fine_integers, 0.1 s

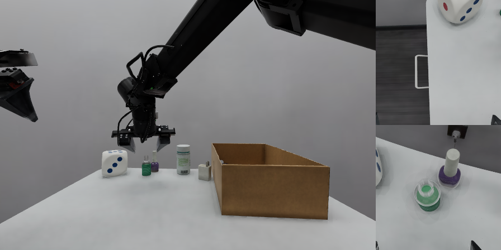R 446 126 102, 67 16 -73, 24 -97 0, 62. L 258 333 205, 70 -6 -71, -8 -100 0, 78. Camera -37 -12 194, 100 1 -3, 1 -100 -1
44566,12584,10241,-28208,-3430,-11187,6185,25799,33274,20467,28741,-1104,11813,7831

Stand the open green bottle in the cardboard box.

45067,13178,9883,-28195,-2852,-11603,6240,25799,33273,20469,28749,-1077,11826,7940
